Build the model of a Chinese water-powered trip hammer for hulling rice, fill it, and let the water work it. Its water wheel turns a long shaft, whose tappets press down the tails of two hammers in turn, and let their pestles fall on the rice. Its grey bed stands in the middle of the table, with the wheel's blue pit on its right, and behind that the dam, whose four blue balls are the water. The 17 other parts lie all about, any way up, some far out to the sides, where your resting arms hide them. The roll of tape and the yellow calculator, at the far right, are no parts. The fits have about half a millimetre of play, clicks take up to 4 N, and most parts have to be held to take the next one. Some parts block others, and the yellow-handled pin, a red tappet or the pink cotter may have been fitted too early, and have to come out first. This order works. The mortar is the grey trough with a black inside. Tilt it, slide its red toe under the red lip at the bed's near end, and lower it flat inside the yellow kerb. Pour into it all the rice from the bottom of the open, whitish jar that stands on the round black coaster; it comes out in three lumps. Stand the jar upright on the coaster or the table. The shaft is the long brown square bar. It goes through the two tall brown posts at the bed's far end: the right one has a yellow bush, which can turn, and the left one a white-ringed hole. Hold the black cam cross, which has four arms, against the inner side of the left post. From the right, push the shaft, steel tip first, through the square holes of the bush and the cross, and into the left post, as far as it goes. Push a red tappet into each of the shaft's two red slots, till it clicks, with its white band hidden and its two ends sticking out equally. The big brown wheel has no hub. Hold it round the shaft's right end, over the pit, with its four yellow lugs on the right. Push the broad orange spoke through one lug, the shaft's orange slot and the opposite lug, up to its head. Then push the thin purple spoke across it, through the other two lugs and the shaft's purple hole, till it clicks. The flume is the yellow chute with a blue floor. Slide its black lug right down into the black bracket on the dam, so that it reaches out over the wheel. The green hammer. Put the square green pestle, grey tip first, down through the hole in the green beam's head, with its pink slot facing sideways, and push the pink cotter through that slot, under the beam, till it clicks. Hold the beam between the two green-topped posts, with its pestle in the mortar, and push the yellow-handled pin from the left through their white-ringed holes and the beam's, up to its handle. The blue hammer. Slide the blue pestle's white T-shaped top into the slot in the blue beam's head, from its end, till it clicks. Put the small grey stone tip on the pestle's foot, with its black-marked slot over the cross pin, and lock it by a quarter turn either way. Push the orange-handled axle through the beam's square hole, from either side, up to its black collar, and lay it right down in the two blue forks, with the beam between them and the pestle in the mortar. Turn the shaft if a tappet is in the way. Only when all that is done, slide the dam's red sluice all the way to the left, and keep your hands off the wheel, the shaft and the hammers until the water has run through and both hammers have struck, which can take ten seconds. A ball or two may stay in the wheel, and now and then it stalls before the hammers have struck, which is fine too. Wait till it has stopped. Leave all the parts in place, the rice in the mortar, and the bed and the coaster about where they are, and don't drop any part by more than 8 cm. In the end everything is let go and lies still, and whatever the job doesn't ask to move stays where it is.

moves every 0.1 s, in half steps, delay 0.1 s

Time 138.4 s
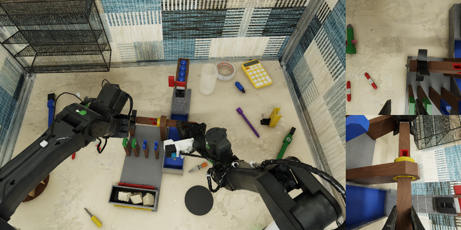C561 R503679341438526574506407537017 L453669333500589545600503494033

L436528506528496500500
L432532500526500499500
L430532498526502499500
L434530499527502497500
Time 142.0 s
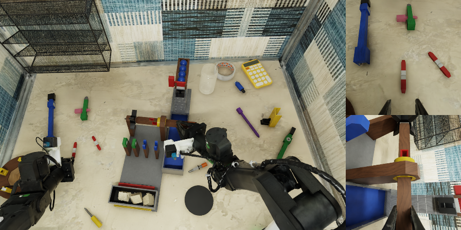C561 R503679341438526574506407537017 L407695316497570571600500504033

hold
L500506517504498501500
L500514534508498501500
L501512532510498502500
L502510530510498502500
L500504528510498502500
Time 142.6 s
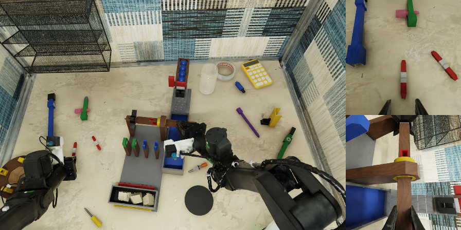C561 R503679341438526574506407537017 L407700319497571571600500504033

L501508526506498500500
L501506520
L501502515
L501502513504498501500
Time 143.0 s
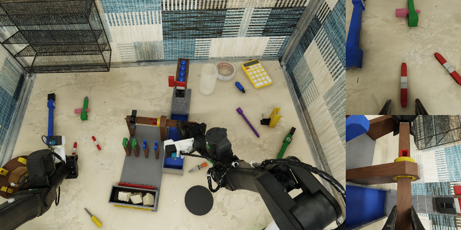C561 R503679341438526574506407537017 L407702321497570571600500505033

L501508509500498500500
L502512505
L503514503498498499500
L502508505
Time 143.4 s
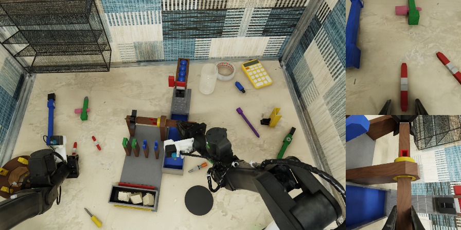C561 R503679341438526574506407537017 L407705321497571571600500505033

L502502505
L504502501
L504502500
L504502500
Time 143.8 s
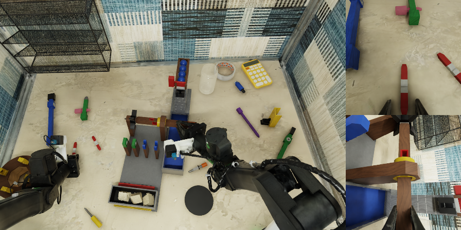C561 R503679341438526574506407537017 L407705322497570571600500505033

L504502500
hold
hold
L500502500498500499468
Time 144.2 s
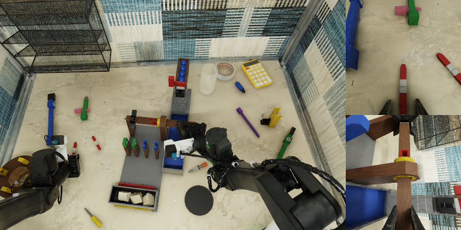C561 R503679341438526574506407537017 L407705322496570571600500505033

L500502500498500499468
L501502498498500499488
L501502498498500499493
L501502498498502499493
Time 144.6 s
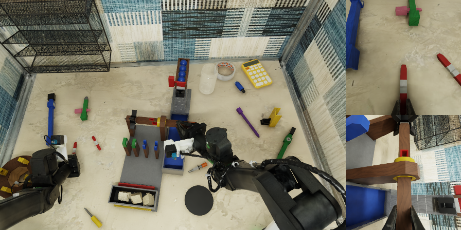C561 R503679341438526574506407537017 L407705322496570571600500506009

L501502498498502499492
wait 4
L503486480487500501492
L506472462475500499492
L523442460475496505492
L543418469479494511492
L573416476482498515492
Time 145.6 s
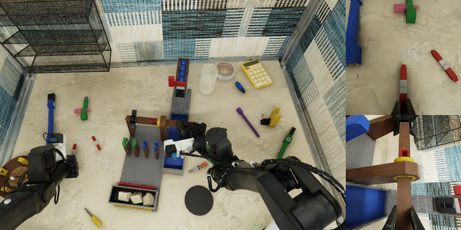C561 R503679341438526574506407537017 L410698319497576565600501504009

L581422477481496516492
L587430472479496516492
L588428475480496518492
L574438485486496514492
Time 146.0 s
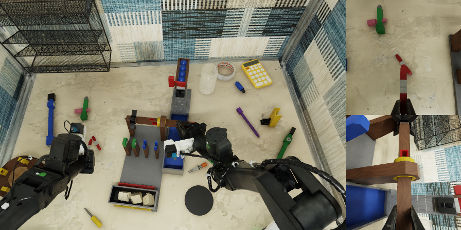C561 R503679341438526574506407537017 L429684318498581559600507494009

L560448494494496511492
L549456501497496508492
L552452509502498505492
L564456507497496503492
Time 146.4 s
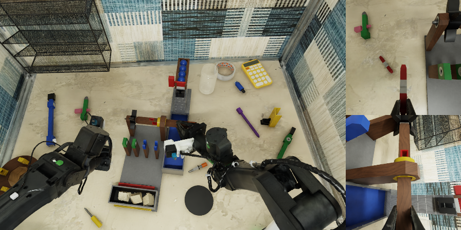C561 R503679341438526574506407537017 L443676317497584554599511489009

L571462499491492501492
L564472494487488501492
L560480499490490498492
L557486506492492497492
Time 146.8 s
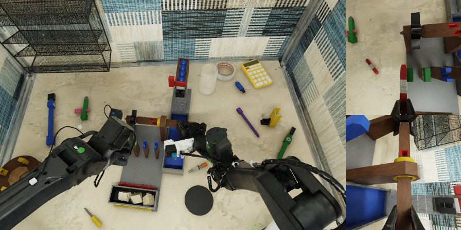C561 R503679341438526574506407537017 L456671317498587549598510486009

L562488517496494494492
L573486521497496490492
L578490518494496487492
L575492515494496487492
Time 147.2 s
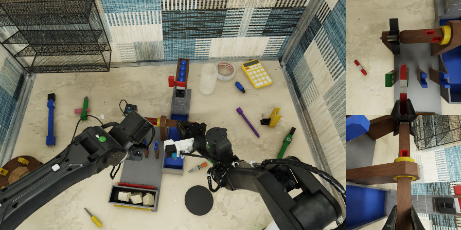C561 R503679341438526574506407537017 L467670319499590545599508486009

L566494512492496486492
L553496507493496489492
L543496505495496490492
L529498513498496493492
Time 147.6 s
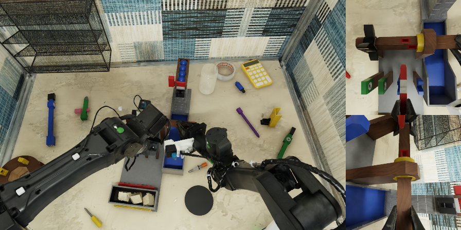C561 R503679341437526574506407537017 L477671321503591540599503486009

L519500518500496496492
L511500523
L506500524503494497492
L505498525503496497492
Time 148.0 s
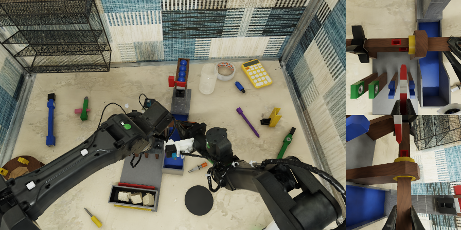C561 R503679341437526574506407537017 L480672322504592538599501486009

L505498527505496498492
L503496531505496498492
L501494526505496498492
L502492522505496498492
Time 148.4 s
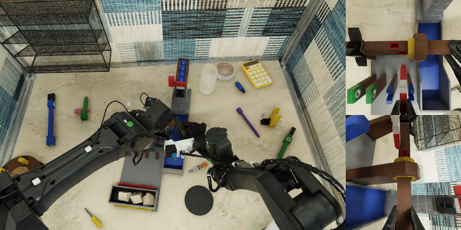C561 R503679341437526574506407537017 L481673324504593538599501487009

L502492518505498498492
L501492515505498498492
L501494513
L501494515505498498492
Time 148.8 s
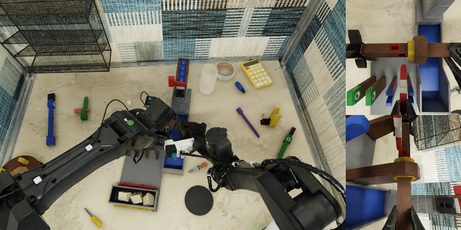C561 R503679341437526574506407537017 L481673325504592538599501487009

L501492513505498498492
L502494511
L501494509
L500498504
L499498504
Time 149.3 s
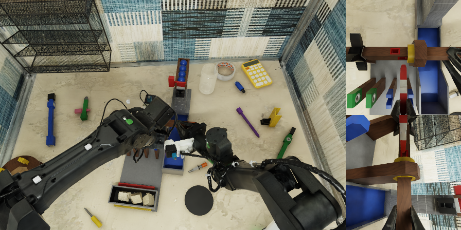C561 R503679341437526574506407537017 L482672326505592539599500488009

hold
hold
hold
hold
